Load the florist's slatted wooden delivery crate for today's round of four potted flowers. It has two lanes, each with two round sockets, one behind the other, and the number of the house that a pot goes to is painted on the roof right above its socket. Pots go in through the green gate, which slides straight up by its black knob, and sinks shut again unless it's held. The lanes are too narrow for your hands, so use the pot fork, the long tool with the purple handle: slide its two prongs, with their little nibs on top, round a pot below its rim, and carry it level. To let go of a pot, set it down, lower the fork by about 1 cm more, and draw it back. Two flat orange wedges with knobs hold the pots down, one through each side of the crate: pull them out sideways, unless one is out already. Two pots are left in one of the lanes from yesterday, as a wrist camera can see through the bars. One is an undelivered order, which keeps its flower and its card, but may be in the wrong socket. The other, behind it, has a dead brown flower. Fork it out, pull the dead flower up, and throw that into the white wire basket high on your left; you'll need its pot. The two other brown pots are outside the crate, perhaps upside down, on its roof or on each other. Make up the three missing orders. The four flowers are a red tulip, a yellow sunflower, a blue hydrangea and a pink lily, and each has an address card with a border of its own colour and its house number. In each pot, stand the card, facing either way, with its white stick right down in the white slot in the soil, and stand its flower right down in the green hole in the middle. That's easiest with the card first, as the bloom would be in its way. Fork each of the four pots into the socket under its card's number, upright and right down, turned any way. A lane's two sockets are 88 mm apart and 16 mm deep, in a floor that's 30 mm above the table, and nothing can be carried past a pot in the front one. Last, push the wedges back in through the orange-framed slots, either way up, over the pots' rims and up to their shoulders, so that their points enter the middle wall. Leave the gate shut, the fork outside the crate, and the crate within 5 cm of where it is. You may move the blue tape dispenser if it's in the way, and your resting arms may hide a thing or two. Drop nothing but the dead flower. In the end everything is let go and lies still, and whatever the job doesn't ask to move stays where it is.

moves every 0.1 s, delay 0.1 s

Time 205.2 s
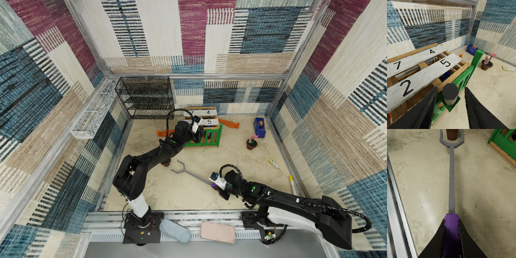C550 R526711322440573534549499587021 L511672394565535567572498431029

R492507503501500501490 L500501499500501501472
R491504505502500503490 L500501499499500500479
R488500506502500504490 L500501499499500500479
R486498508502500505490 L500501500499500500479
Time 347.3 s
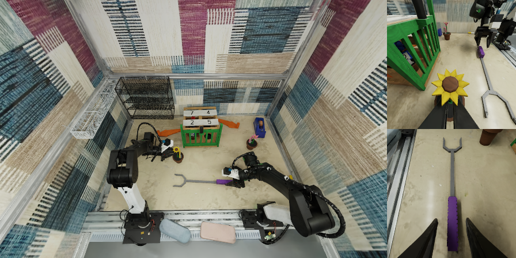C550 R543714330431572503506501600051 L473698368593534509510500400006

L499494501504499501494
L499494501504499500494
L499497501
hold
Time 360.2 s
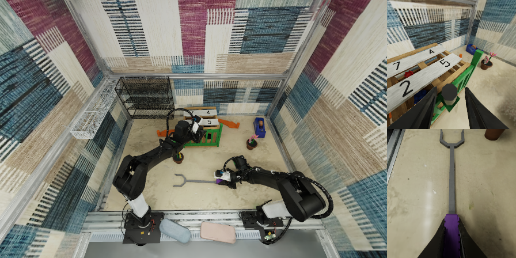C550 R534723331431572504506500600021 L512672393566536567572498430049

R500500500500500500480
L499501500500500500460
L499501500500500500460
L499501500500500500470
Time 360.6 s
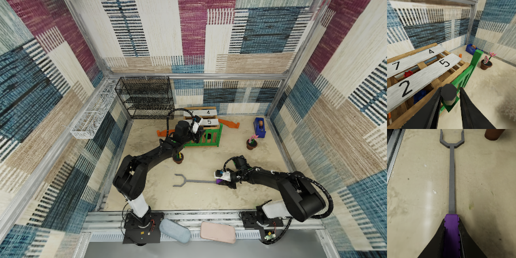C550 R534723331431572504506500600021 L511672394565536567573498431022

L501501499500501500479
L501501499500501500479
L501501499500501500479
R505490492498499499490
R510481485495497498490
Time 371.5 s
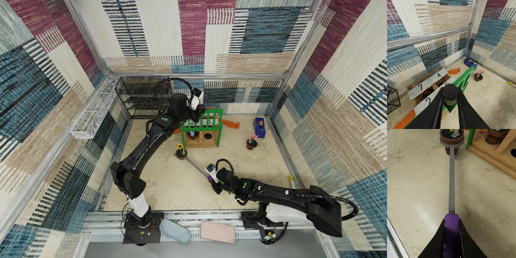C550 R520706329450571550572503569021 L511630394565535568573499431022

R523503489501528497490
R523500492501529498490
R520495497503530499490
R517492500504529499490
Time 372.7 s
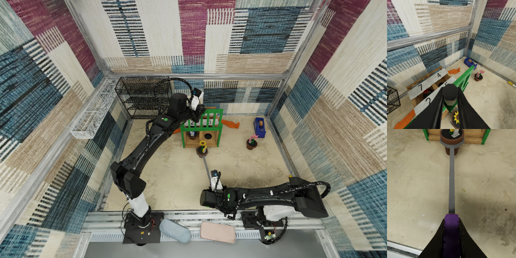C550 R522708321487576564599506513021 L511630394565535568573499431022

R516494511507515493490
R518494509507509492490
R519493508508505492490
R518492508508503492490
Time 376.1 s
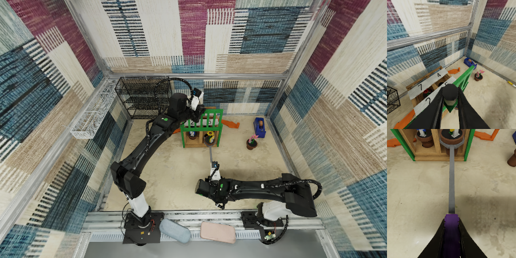C550 R524703334500570572600500501021 L511630394565535568573499431022

R495506507497498501490
R494506507497498501490
R493507508496498501490
R493507509496498501490
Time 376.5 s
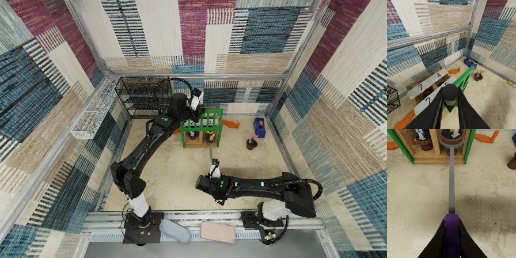C550 R524703338500569572600500500021 L511630394565535568573499431022

R493508509496497501490
R492508509497497501490
R491509509497497501490
R491509509497497501490
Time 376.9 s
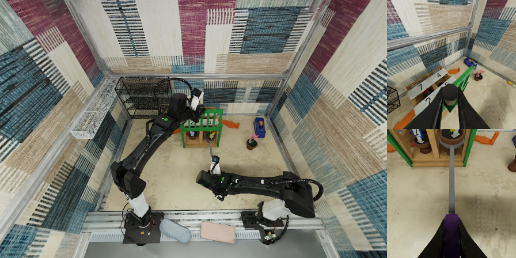C550 R525703342500569572600500500021 L511630394565535568573499431022

R491509510497497502490
R491508511497497502490
R490508512497497503490
R489508513497496503490
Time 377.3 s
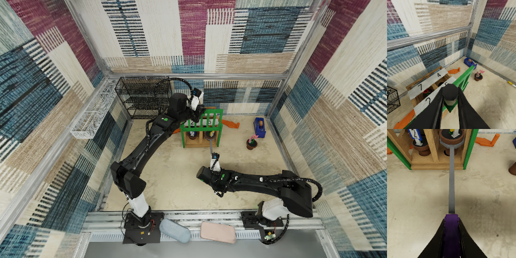C550 R525703346501569572600499500021 L511630394565535568573499431022

R488506514498496504490
R486504515498496504490
R485503516499496504490
R485504516499496504490
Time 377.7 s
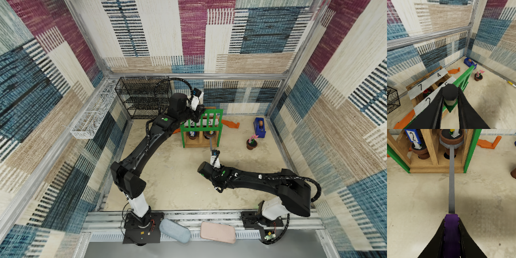C550 R525703351500569573600500500021 L511630394565535568573499431022

R486505516499496505490
R486504518499496505490
R486504519499496505490
R485504520499496505490
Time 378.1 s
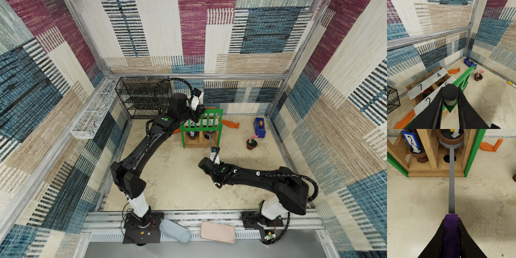C550 R525704357500568573600500500021 L511630394565535568573499431022

R485504520499496505490
R485505521499496506490
R486505522499496506490
R486505523499496506490
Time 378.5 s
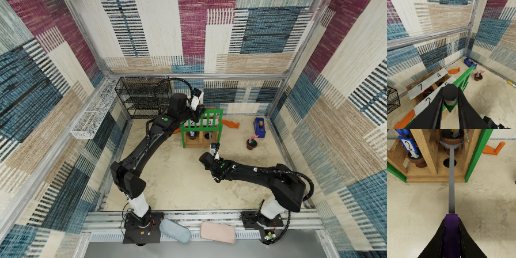C550 R525704363499568573600500501021 L511630394565535568573499431022

R486504524500496505490
R485503517500496505490
R485503516500496506490
R486503515500496506490
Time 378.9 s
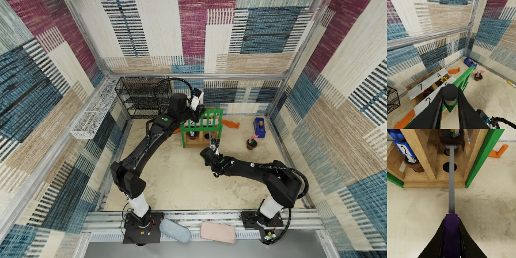C550 R526705369499568573600500501021 L511630394565535568573499431022

R486503517500496506490
R485503515500497506490
R487504512499497506490
R488505510499498505490
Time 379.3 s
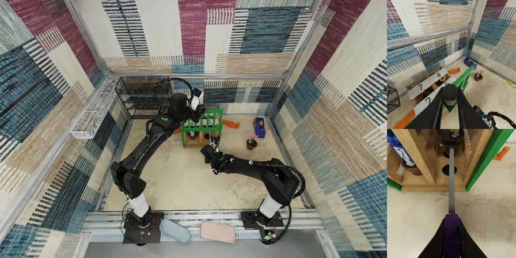C550 R526705373499568573600500501021 L511630394565535568572499431022

R490506509499498505490
R491508510499498505490
R492508509499499505490
R491506507499499505490
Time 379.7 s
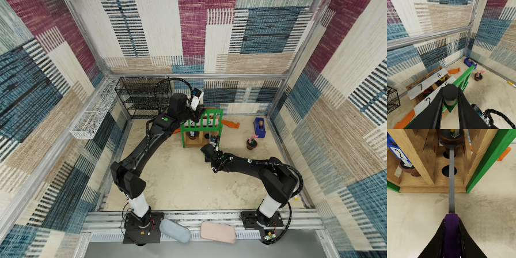C550 R526706374499568573600500501021 L511630394565535568572499431022

R491505505499499505490
R491504504499499505490
R491504504499499505490
R491504504499499505490
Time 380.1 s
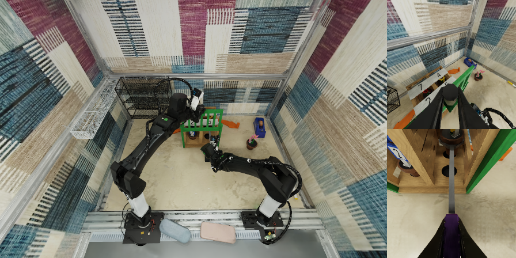C550 R526707375499569573600499501021 L511630394565535568572499431022

R492503503499499505490
R492502501500499504490
R493499501500499504490
R494499500
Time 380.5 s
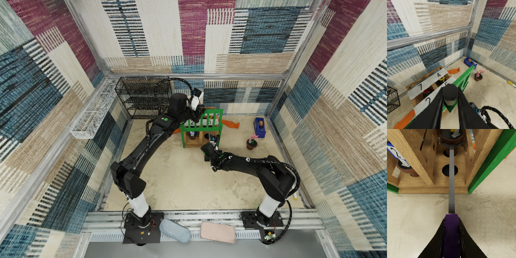C550 R525708376497569572600502501021 L511630394565535568572499431022

R496499500
R498499500
hold
hold
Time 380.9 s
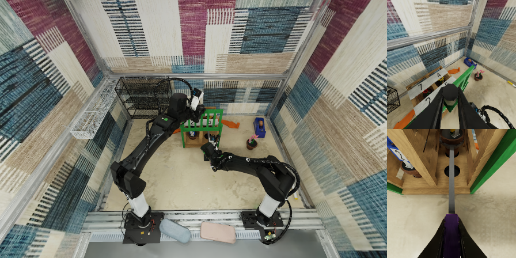C550 R524707376496569572600504502021 L511630394565535568572499431022

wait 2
R501505499499500498490
R501509499
R502511499498500497490
R503511499498500497490
R503510498498500497490
R502509498498500497490
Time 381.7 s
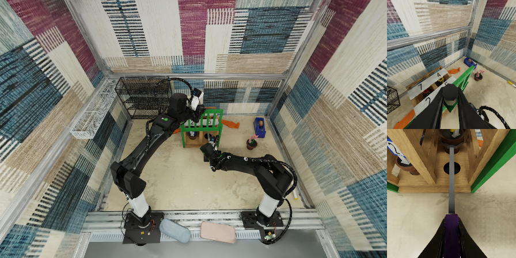C550 R524710376497571571600502502021 L511630394565535568572499431022

R502509498498500497490
R503510498498500497490
R504508498498500497490
R504507497498500497490
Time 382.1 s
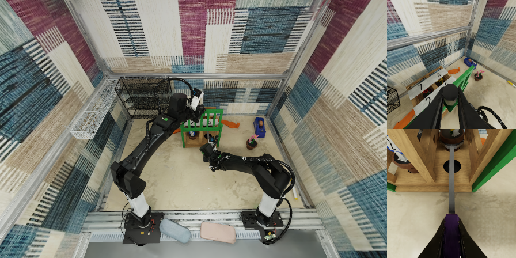C550 R524712376497571570600502502021 L511630394565535568572499431022

R504507497498500497490
R504506497498500497490
R505506497498500497490
R505506496498500497490
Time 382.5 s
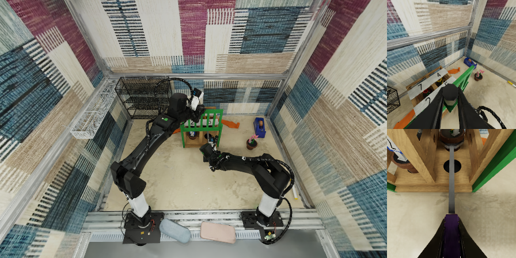C550 R524712376497571570600502502021 L511630394565535567572499431022

R505506496498500497490
R505506496498500497490
R505506497
R504505497
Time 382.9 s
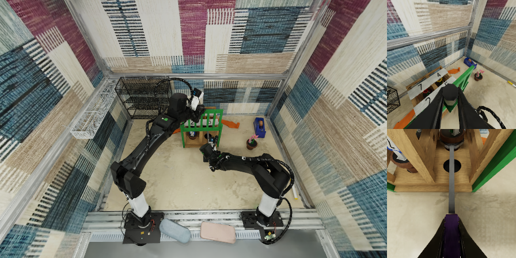C550 R524712376498571570600501502021 L511630394565535567572499431022

R503504497
R503503497
R502502498
R502501499
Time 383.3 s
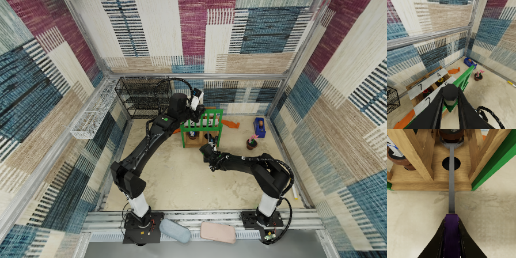C550 R524713376499572569600500501021 L511630394565535567572499431022

R502501499
hold
hold
hold
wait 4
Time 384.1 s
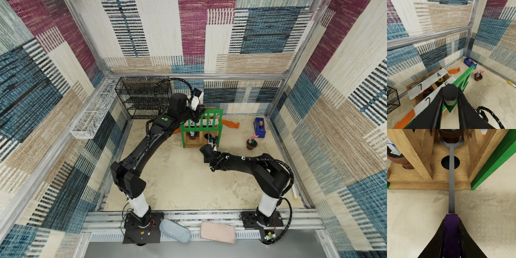C550 R525714375500572569600499501021 L511630394565535567572499431022

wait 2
R500503491
R501506483500501500490
R502505475
R501502470
R503500468499501501490
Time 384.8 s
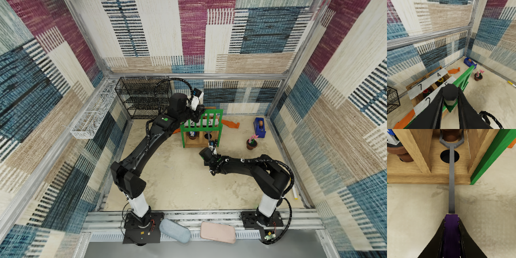C550 R525716370501572570600498501021 L511630394565535567572499431022

R504500468498502500490
R505499465
R507499462498502500490
R508498459
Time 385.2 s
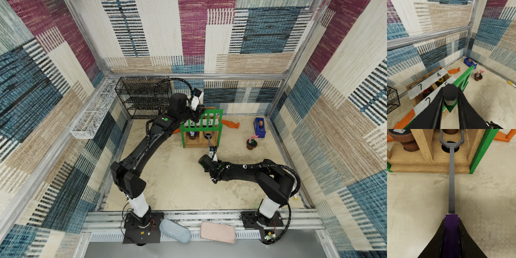C550 R525716359501572570600497502021 L511630394565535567572498431022

R508497459
R507496462
R508496464499503500490
R508495468500504500490
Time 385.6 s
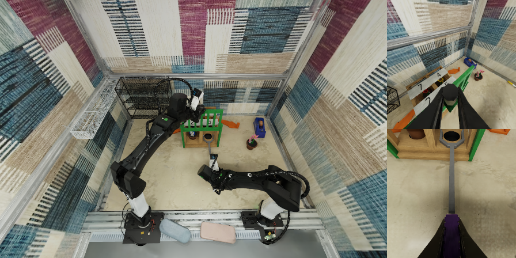C550 R525716347500572569600498503021 L511630394565535567572498431022

R508494470500504500490
R506492473501504501490
R506490474501504501490
R507491476502504501490
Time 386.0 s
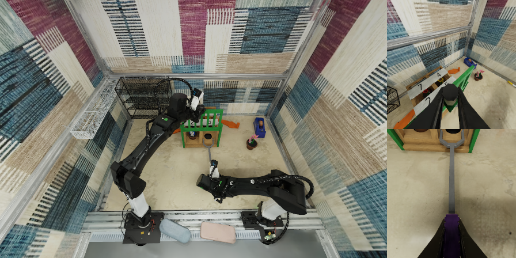C550 R524714337499573569600499503021 L511630394565535567572498431022

R508492476502504500490
R508492478502504500490
R507492479502503500490
R511490479502504500490
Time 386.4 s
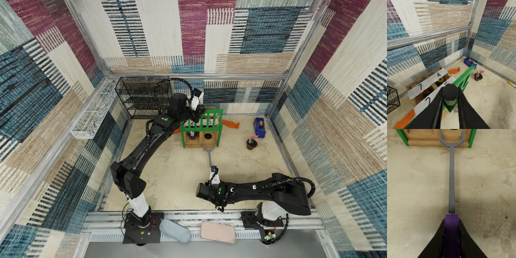C550 R524714329499573569600499503021 L511630394565535567572498431022

R514489479502505499490
R521484480501509499490
R525479482501513499490
R535476488501519499490
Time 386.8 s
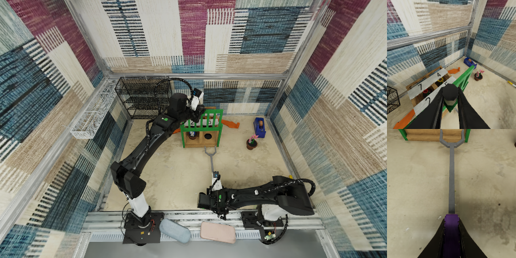C550 R528713322502573568600498499021 L511630394565535567572498431022

R545476494502523499490
R542481498502520497490
R543485500502521497490
R542488502502522498490
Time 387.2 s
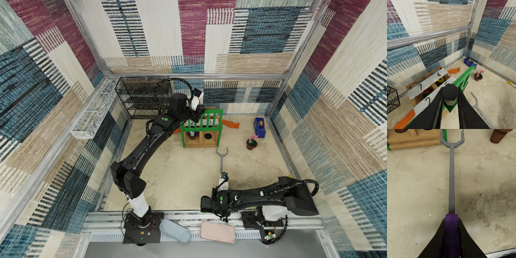C550 R537709320513573567598500481021 L511630394565535567572498431022

R534489502502518499490
R532494502501517499490
R531500501500515498490
R531504501499514497490
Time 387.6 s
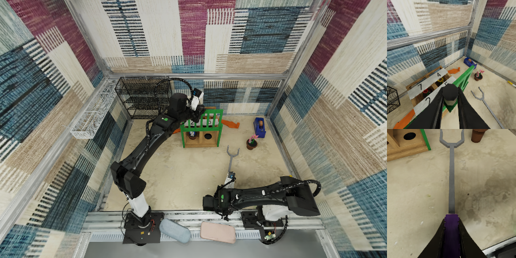C550 R543708321521572566594504465021 L511630394565535567572498431022

R530505499499512496490
R526503499499509496490
R524502498499507495490
R523501499498506495490
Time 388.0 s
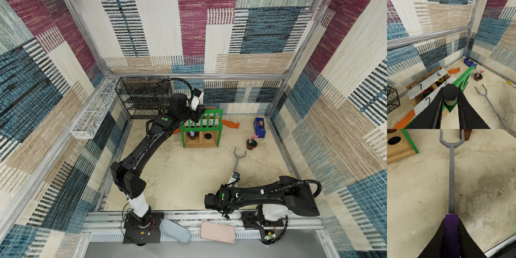C550 R548710321527572564590505457021 L511630394565535567572498431022

R521500499498506495490
R521500499498506495490
R520500498499505494490
R518500497498504494490
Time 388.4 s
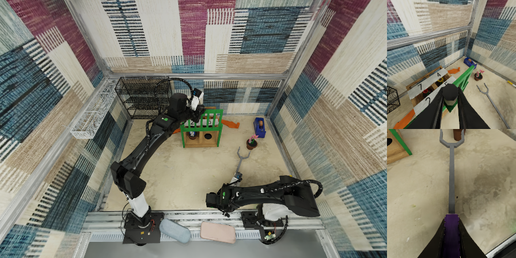C550 R551711322530572563588504453021 L511630394565535567572498431022

R515498497498503495490
R513498497498502495490
R513497497498502495490
R513497497498502495490
R513497497498502495490
R512497498499501495490
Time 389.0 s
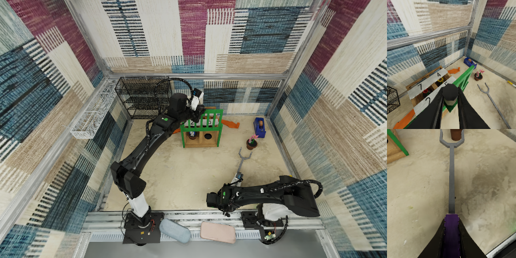C550 R552711322532572562587504451021 L511630394565535567572498431022

R510498498499501495490
R507498498499500496490
R504499499
hold
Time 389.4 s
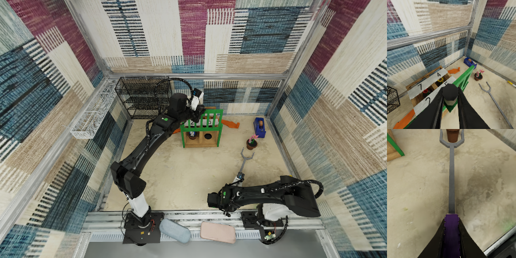C550 R554711321535571561587500451021 L511630394565535567572498431022

hold
hold
hold
R500505504
R502510507501499501490
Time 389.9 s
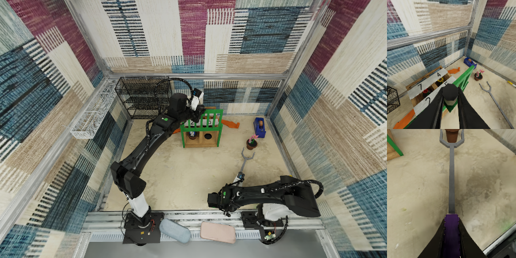C550 R555711321536571561587499450021 L511630394565535567572498431022

R502512509
R499511509
R495509510501497503490
R495508511502497503490
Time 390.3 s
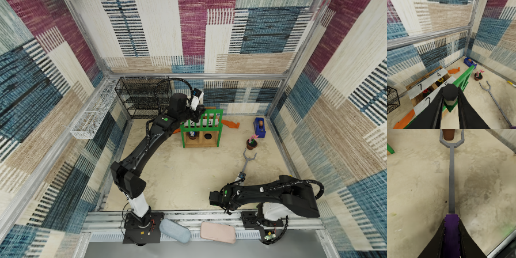C550 R558715323537572559586497449021 L511630394565535567572498431022

R496508511502497502490
R496507511502497502490
R495506512503497502490
R495505512503497502490
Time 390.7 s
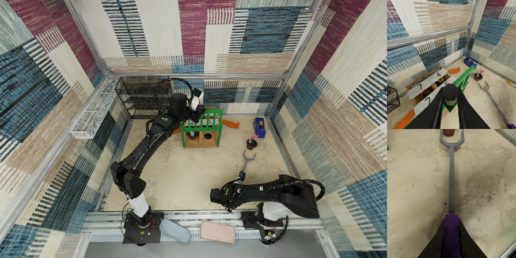C550 R559718324537573558586497449021 L511630394565535567572498431022

R496503513503496502490
R498502515503496502490
R499500516503497502490
R498499517504497502490
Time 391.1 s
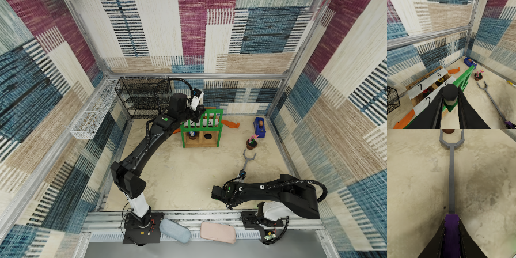C550 R561719327537574557586496449021 L511630394565535567572498431022

R497498518504497502490
R497497518504497502490
R498496519504497502490
R497496519505496502490
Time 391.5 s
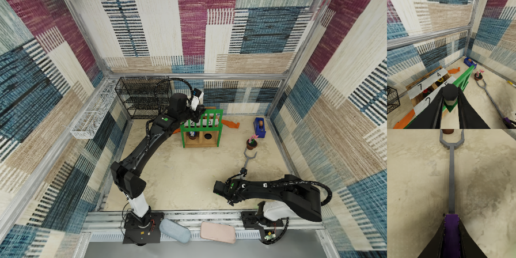C550 R563720330536574556586497449021 L511630394565535567572498431022

R498496520505496501490
R498497520505497501490
R498497521505497501490
R499498520506497501490
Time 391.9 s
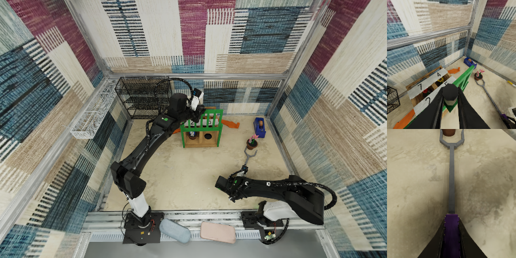C550 R565720333536575556586496449021 L511630394565535567572498431022

R499498520506497500490
R498498521506498500490
R496497518506498501490
R496498517506498501490
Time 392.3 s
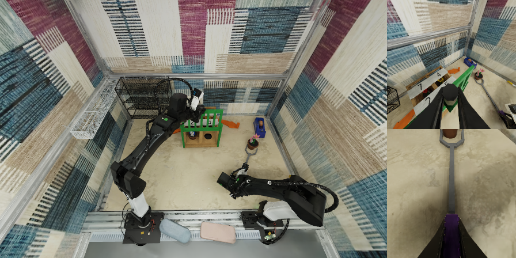C550 R567721337537574556586495450021 L511630394565535567572498431022

R497499516506498500490
R497498517506499500490
R497496517506500501490
R496495518506500501490
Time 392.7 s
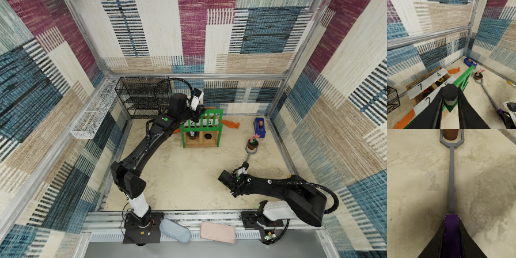C550 R568721339537574557586495450021 L511630394565535567572498431022

R496494517506500501490
R495494515506500502490
R494494513506500502490
R493495512506500502490
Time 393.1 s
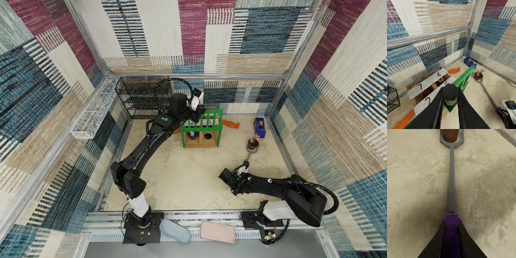C550 R569721340538573556586495449021 L511630394565535567572498431022

R492495512506500502490
R492495512506500502490
R492495512506500502490
R493494511506500502490
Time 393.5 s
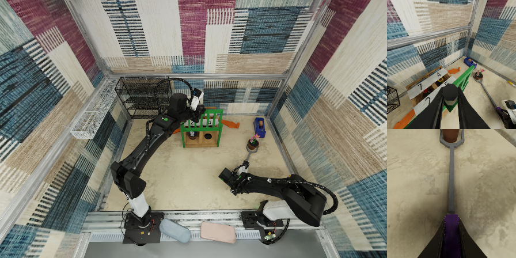C550 R568721341538573557586495449021 L511630394565535567572498431022

R494494509505500502490
R495495506503499501490
R497497504
R498498502
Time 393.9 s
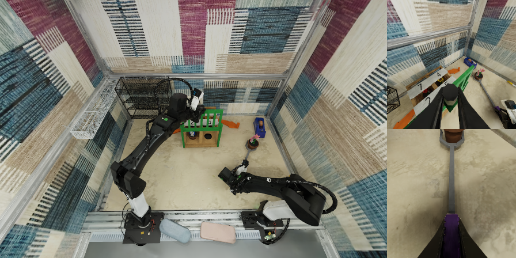C550 R567720343537571560586498449021 L511630394565535567572498431022

R499499501
hold
hold
hold
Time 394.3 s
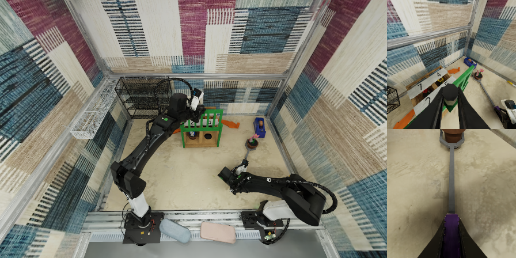C550 R567720343536571560586498450021 L511630394565535567572498431022

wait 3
R501494500
R502488500498500500490
R503483501
R504482500497500501490
R505484498497500501490
R505486496497500500490
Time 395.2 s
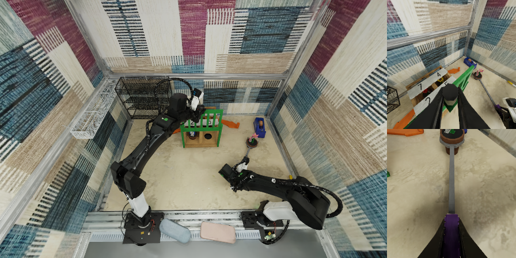C550 R567714345536571560586499449021 L511630394565535567572498431022

R503486496
R502486496
R502485496
R503484495
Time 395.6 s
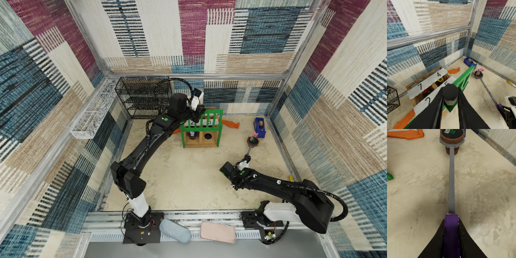C550 R568710345537571560586498449021 L511630394565535567572498431022

R505488488
R508492481498500499490
R503495470498498500490
R497495463500497501490
